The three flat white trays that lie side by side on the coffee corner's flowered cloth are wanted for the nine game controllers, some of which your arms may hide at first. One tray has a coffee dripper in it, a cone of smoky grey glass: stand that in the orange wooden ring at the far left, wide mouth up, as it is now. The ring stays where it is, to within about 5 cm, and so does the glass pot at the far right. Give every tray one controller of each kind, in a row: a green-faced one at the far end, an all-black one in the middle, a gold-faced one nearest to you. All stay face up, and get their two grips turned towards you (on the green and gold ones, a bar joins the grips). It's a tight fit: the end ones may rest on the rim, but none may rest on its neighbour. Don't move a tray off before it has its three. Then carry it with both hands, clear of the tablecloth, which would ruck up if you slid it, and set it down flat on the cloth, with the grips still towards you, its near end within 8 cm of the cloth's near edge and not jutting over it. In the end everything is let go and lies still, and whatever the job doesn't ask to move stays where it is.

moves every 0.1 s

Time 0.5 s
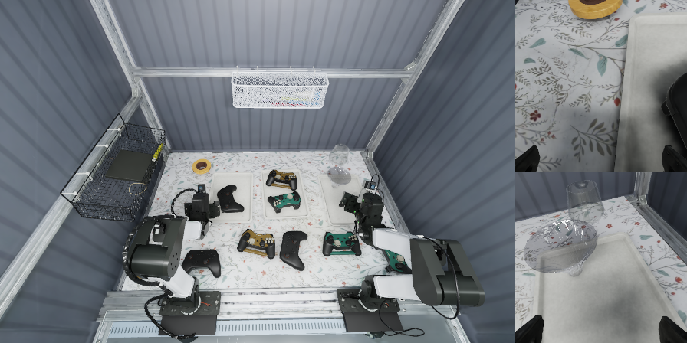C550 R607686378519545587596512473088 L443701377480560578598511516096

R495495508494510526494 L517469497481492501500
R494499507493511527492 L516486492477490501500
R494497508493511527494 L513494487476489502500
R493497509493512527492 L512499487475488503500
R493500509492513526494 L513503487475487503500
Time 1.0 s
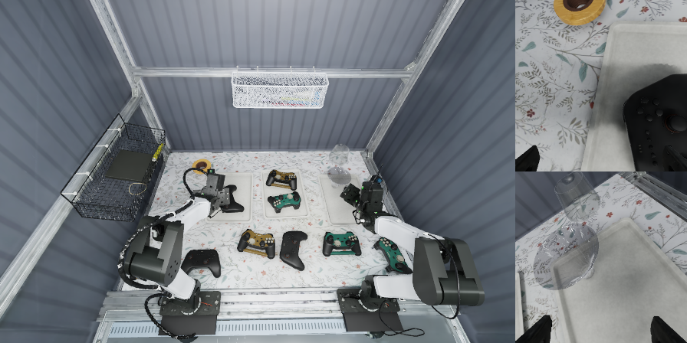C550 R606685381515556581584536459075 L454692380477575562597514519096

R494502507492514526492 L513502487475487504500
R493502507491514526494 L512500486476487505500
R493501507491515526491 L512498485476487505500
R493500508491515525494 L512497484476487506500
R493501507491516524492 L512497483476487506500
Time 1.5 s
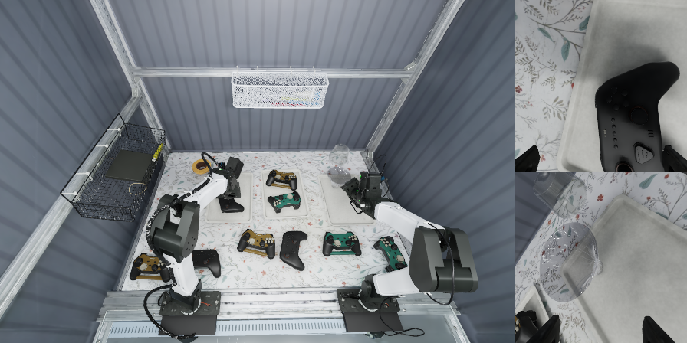C550 R604685385511568573562553442062 L464691382471588538595521525096

R493501506491516524494 L511496482476488507500
R494501506490517523491 L512495482476488507500
R494500506490517523494 L513495483476488507500
R496500503492513517500 L507496481481491506500
R496501502493513515494 L504498482484493504500
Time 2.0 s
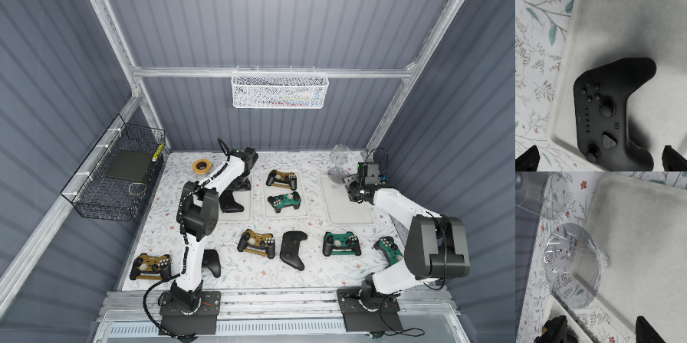C550 R602685388505576565536559428052 L472690384464592518591529530096

R495502502492512514494 L502497483487494503500
R496500504493512513500 L504496492491494502500
R497499507494513514495 L503499493493496502500
R497499506494513514495 L501500492495497502500
R496500507494513513500 L500500492496498502500
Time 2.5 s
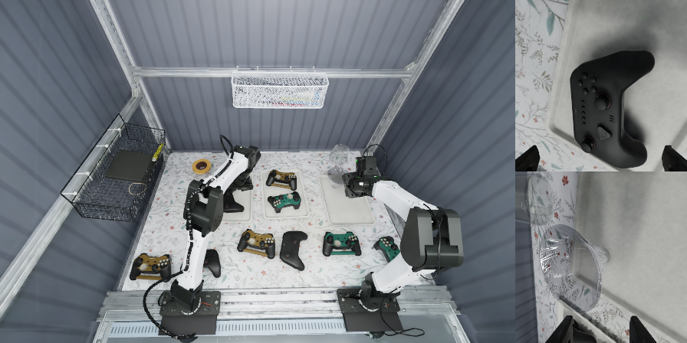C550 R600686390502581559516558420043 L475689385464592512590531532096

R496502506495510511500 L499499493497498502500
R497504505496509509500 L499499493497499502500
R498505505497508508500 L498499493496499502500
R499503504498506506500 L498499493496499502500
R499499504499504504500 L498499493496499502500
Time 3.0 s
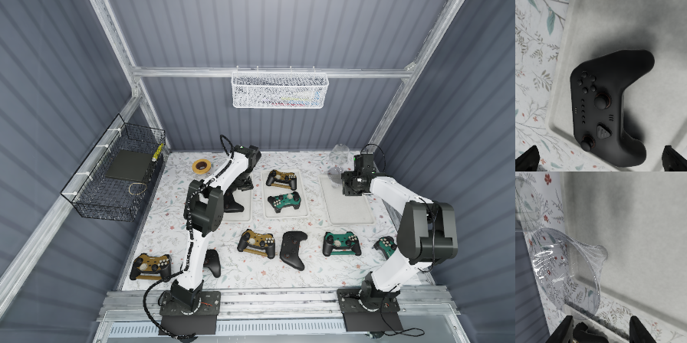C550 R599689392499583555503555417043 L475689385464592512589531533096

R500497503499502502500 L498499494497499502500
R501496503 L498500495
R501497502 L499500497
R501497502
R501498501
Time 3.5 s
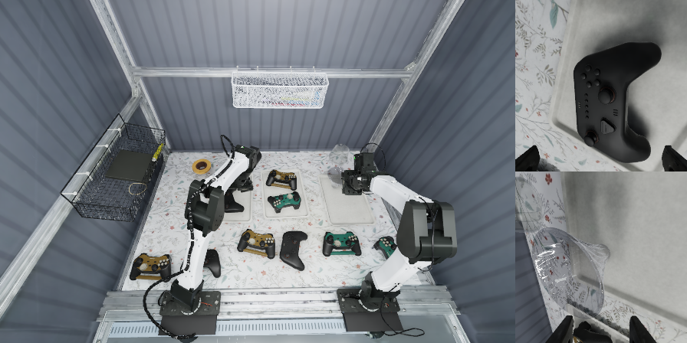C550 R599688392499583555501555417043 L474689383462592509589533533096

hold
hold
hold
hold
hold
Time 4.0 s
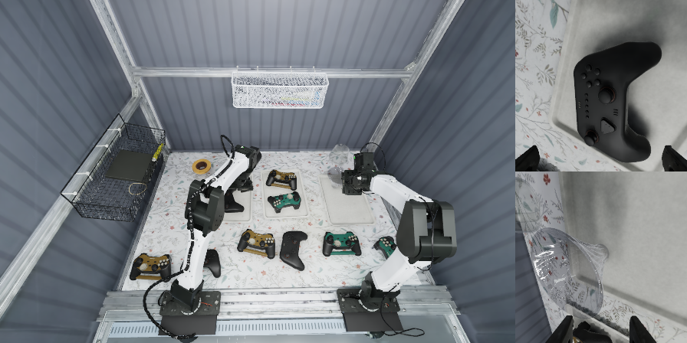C550 R599688392499584554501554416043 L474689383462592509589533533096

hold
R502507508502500500500 L497511504502499499500
R503516515503501500500 L494523508504499498500
R502522519 L489533507503499498500
R501523520503500500500 L485536506
R500517516 L484530507503499499500
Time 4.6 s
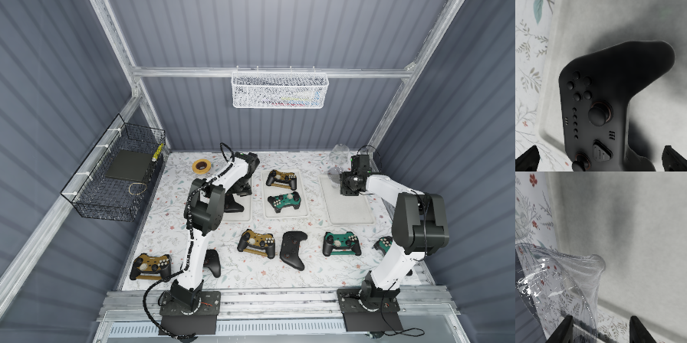C550 R599696396499585553500553415043 L472699383462592508588533534096

R500512513503500500500 L484528507
R500504510 L487522504501501499500
R500501508 L488518500500501500500
R500498506 L491511500
R500497506 L493508498498501501500
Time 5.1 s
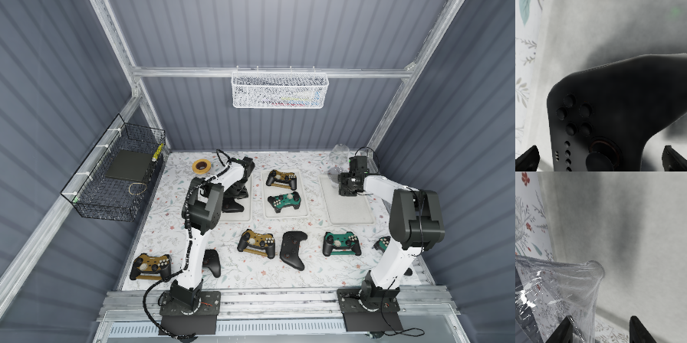C550 R600699397499585553500553415043 L469706384463592509588532535096

R500497505 L494505498
R500497505 L494504498
R500498504 L494504498
R500499502 L494503498
R500500501500500500460 L494503498
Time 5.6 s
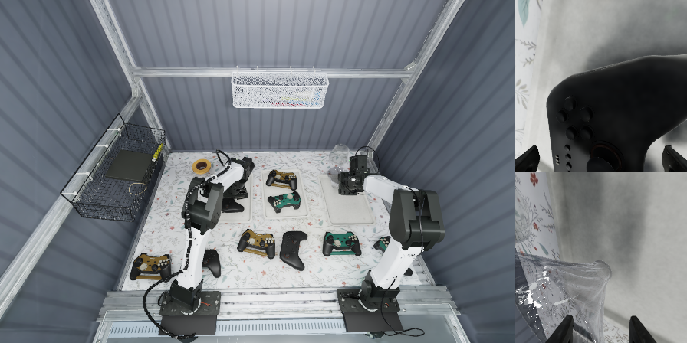C550 R600698399499583555500555417032 L468706384463592509588532534096

R500501500499500500460 L496503498
R500501499499500500479 L497503497499501500460
R500501499499500500495 L499503498500500500460
R500501499499500500495 L499501499500500500460
R500501499499500500495 L500500499500500500460
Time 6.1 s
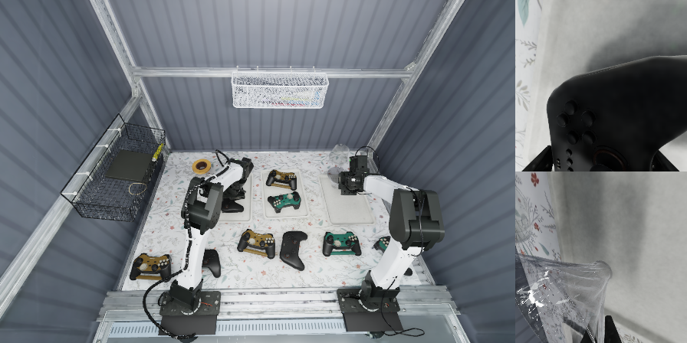C550 R600698399499583555500555417006 L467707384463592508588533533073

R499494494496500500495 L498491495498500501460
R499486488493500500495 L497483491497500501460
R495468487493499500495 L492470499497501501490
R490450489496498500495 L488457507
R479444493500495499495 L483458521501503500490
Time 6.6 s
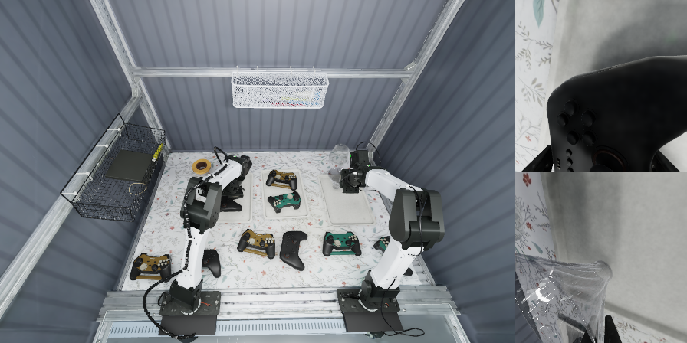C550 R599693397499588547500547412006 L465702385462592506588534532073

R470443496503493499495 L482468534504504499490
R463446495504492499495 L480483535504505499490
R459458495504492499495 L477491530503507500490
R459468495504492499495 L474491526504508500490
R458473495504492499495 L473486526506509500490
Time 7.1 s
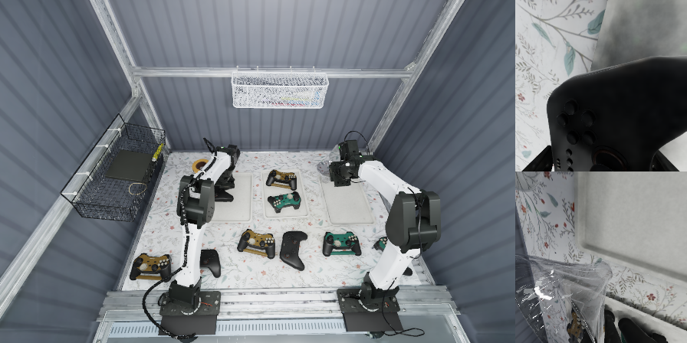C550 R583682396493588546512547412006 L455699394463593508590533528073

R470475497505495499495 L481485523507508500490
R470476499506495500495 L479485518507508500490
R467480500505494499495 L477485513506509500490
R461481499504493499495 L471483509506510500490
R467483501505494499495 L477474511508508499490
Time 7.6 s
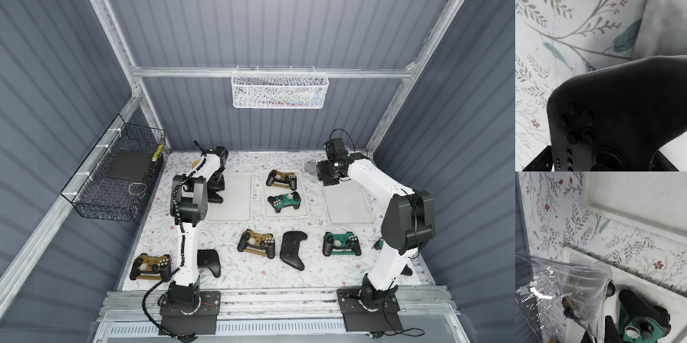C550 R568678395487588546521548415006 L443704395463593508592535519073

R466488500503494500495 L477466512511509499490
R466493498502494499495 L477465512512510499490
R461493499502493499495 L473468508510511499490
R467491500503494500495 L479469510510508499490
R465490499503494500495 L479471511511508499490
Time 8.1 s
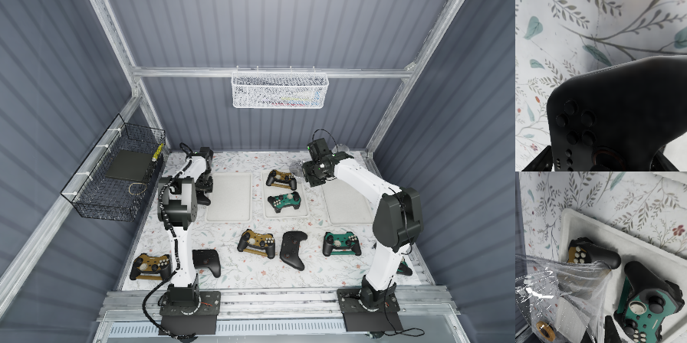C550 R554679394482588544530547417006 L431703393464593511593535512073

R465490499503494500495 L479473511511510499490
R459490499503492500495 L476473509510511499490
R467490499503494500495 L481471512511509499490
R465491497503493500495 L487474514511507500490
R465491497503493500495 L495478514511506500490
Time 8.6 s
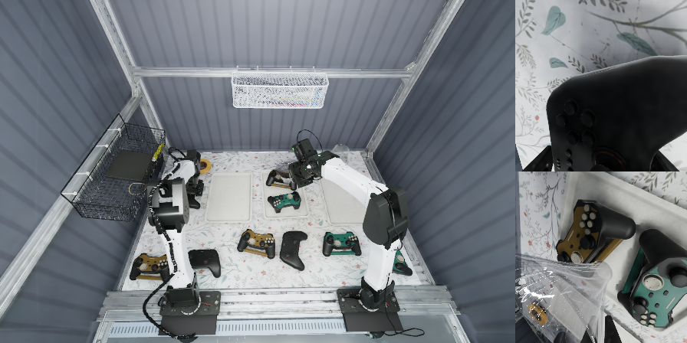C550 R540679393478588542538547421006 L422705390466593512594534504073

R459490498503492500495 L498482513510505499490
R467490499503494500495 L499480514510504499490
R465491497503493501495 L501476516510503499490
R464491496502493500495 L501475515510502499490
R458491496503491501495 L502475513509501499490
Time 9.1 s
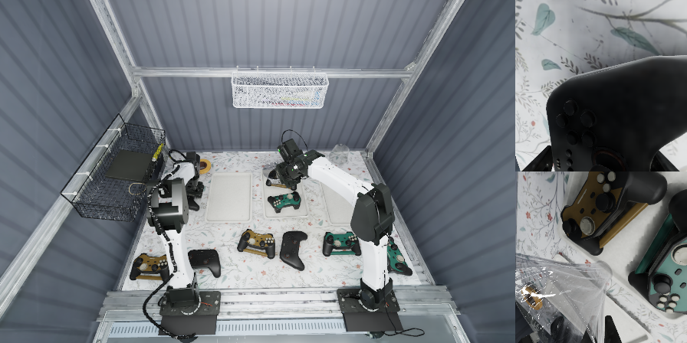C550 R526679392474588540546548425006 L421707389466593513594534500073

R466491497503493501495 L502475512509501499490
R465492494503492501495 L502475512509500499490
R463491495503492501495 L502475512509500499490
R456489497503490502495 L502475512509500499490
R464490496503491501495 L502475512509501499490
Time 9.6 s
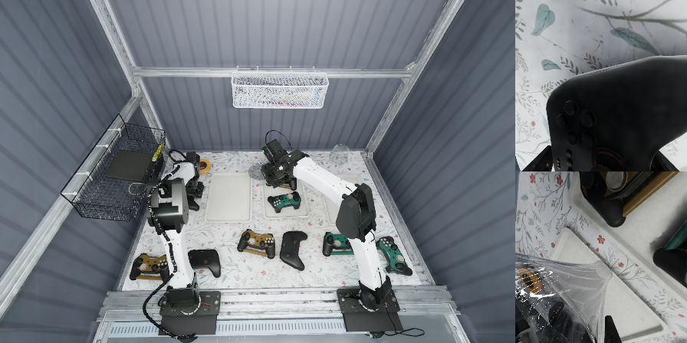C550 R510679392469587539552549430006 L421706389466593513594534500073

R463493495504491502495 L502475512509501499490
R463495496504491502495 L501477512509500499490
R456495499506490503495 L501482510507500500490
R464494499505492503495 L500490508505500500490
R469501497505493503495 L500497506
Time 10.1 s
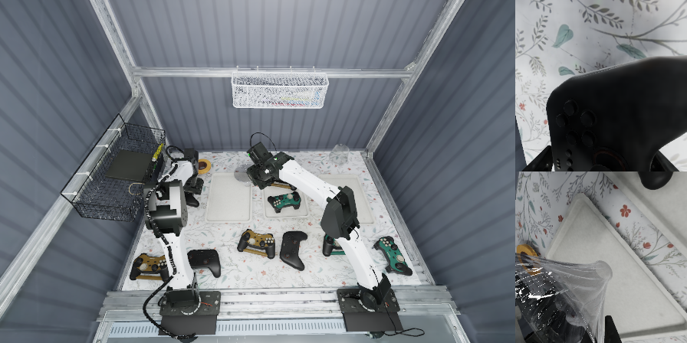C550 R497681391464585537558552437006 L422701391467592519594533502073

R476505498505494503495 L500499504
R477507502506494504495 L500499503
R477507505506495505495 L500499503
R480505503505496504495 L500499502
R485506500504496503495
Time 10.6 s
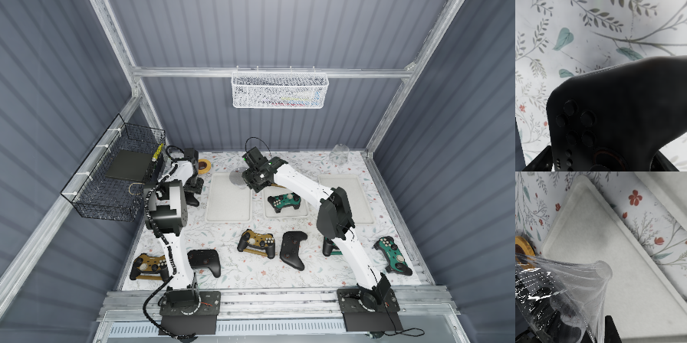C550 R492687391462585537559553440006 L422701392467592520594533502073

R489504498503497502495
R492502498503497502495
R492501499503498502495
R493502499503498502495
R493502498503497501495
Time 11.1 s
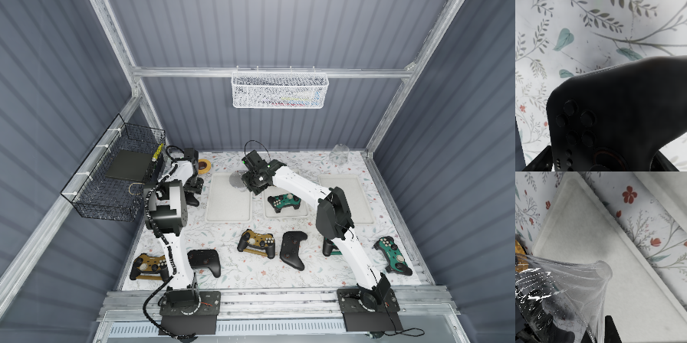C550 R492691391462585536560552439006 L422701392467592520594533502073

R493503498503497501495
R493499498503498502495
R492497499503498502495
R492496499503498502495
R492494499503498502495
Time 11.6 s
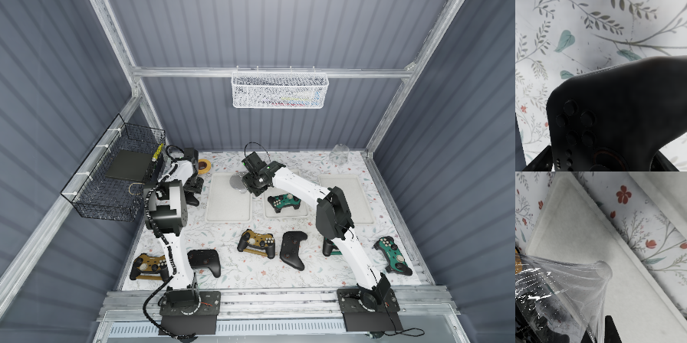C550 R492692390463586535561551439006 L422700392467592521594533502073

R492494499503498502495
R492493499503498502495
R493494500503498502495
R495495500503498502495
R498496501
R500496501
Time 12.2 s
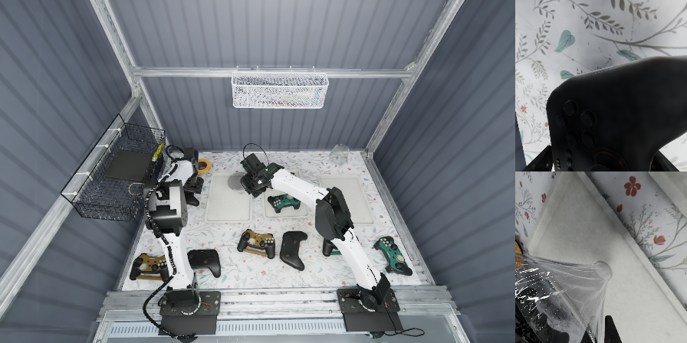C550 R490693390461585536562553442006 L422700392467592521594533502073

R501492501
R500491501
R500492501
R501492501
R501493501
R501493501
R500493500
R497493501502500502495 L501508499501499500490
R495494503503500504495 L503516499502498500490
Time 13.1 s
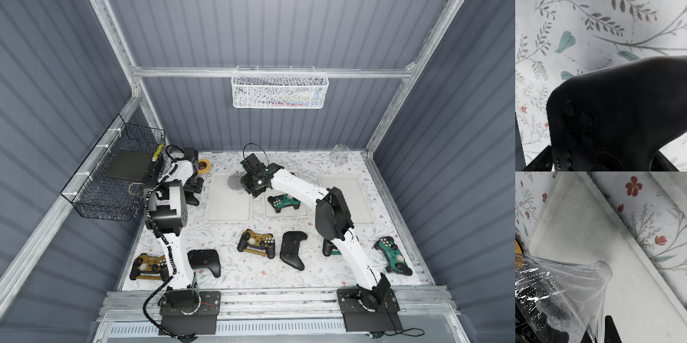C550 R489693390460584537561554442006 L422700393467592522594533503073

R496501503502500503495 L502522497
R497508502 L501528492498499500490
R498511501 L501527491496500500490
R500513500500501500495 L501525493496500500490
R500508500 L501523495495500500490
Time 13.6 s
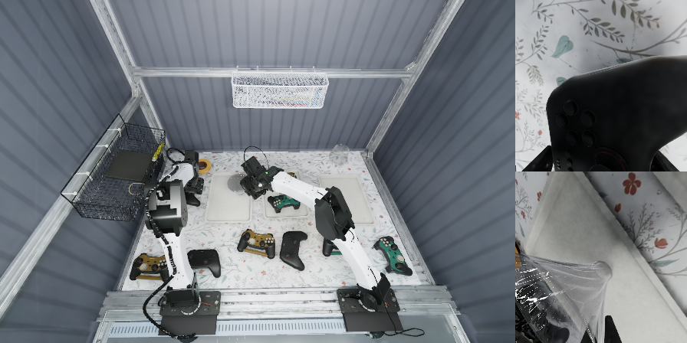C550 R489696390460584537561555443006 L422703394467591524594533505073

R499503502 L501523494494500500490
R498500502 L501521493494500500490
L500516494495500500490
L500512495496500500490
L500511495497500500490
L500511495497500500490
L500511495497500500490
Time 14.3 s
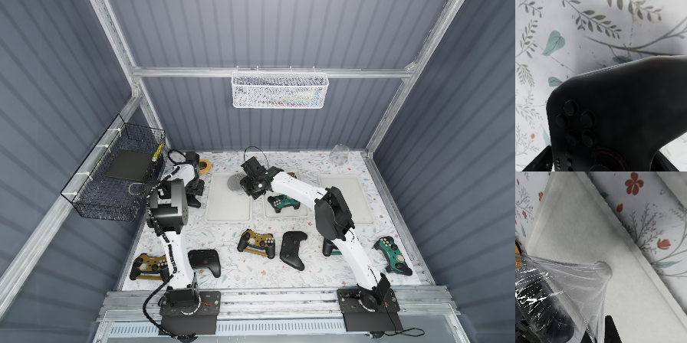C550 R489696390459583538561556443006 L422706393467592522594533505073

R500502500499501500531 L500511495497500500515
R500502500499500500531 L500510495497500500515
R501502500499500499522 L500507496498500500514
R502503498 L500506495
R506498495498500497500 L504498489495500500500
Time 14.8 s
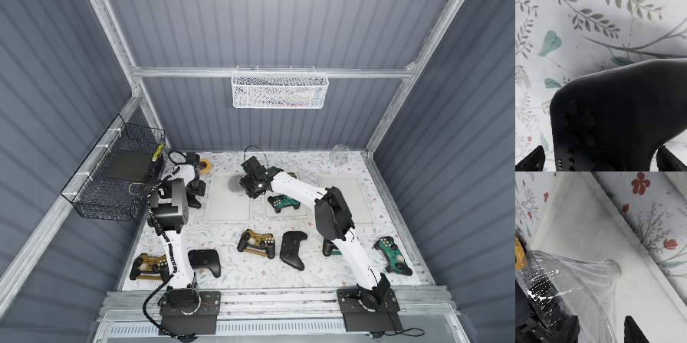C550 R488695391458582539559557443035 L422707393467592522594533505087

R510493491497500497500 L508490482493500500500
R514483487497500497500 L514474478493500500500
R517471484497500497500 L519457479495500500500
R518468484498500498500 L521440484499501500500
R517474484498500498500 L521427490503502500500
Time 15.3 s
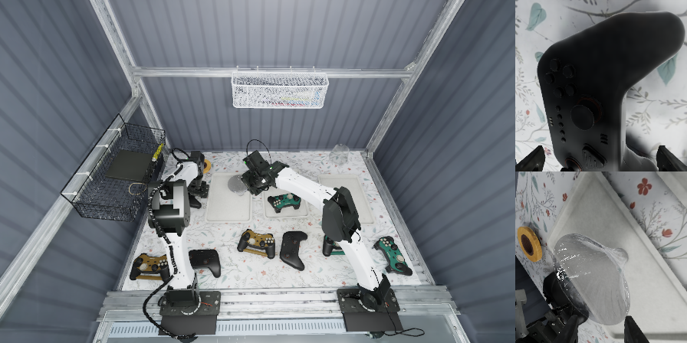C550 R491683389456580540558559444035 L427701388467593515594533501087

R525492483498498495500 L523431493504508499500
R533508480496496492500 L526442492503514499500
R542518478496494490506 L523462491500517499494
R544516479497492490506 L521474493499518498494
R546512481498492491500 L518481497500518498500
